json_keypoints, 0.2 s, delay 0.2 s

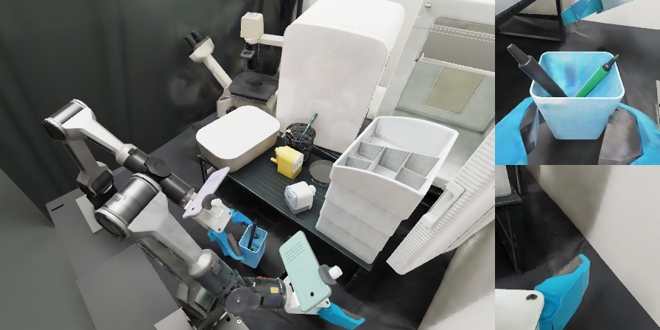R 226 -513 99, 68 -61 -41, -58 -79 20, 107. L 172 -250 85, 24 -83 -50, -96 -27 0, 56. Camera -99 -497 789, 51 47 -72, 68 -73 0
{"right": {"points": [144.3, -440.5, 148.4, 262.9, -462.8, 85.9, 189.1, -563.4, 111.6]}, "left": {"points": [144.1, -150.7, 145.6, 136.0, -260.8, 85.2, 209.0, -240.2, 85.5]}}

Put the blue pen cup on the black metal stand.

{"right": {"points": [108.9, -489.7, 156.6, 240.3, -494.8, 122.4, 174.3, -604.0, 123.0]}, "left": {"points": [145.2, -148.7, 150.5, 151.2, -255.7, 91.4, 197.0, -242.3, 91.1]}}
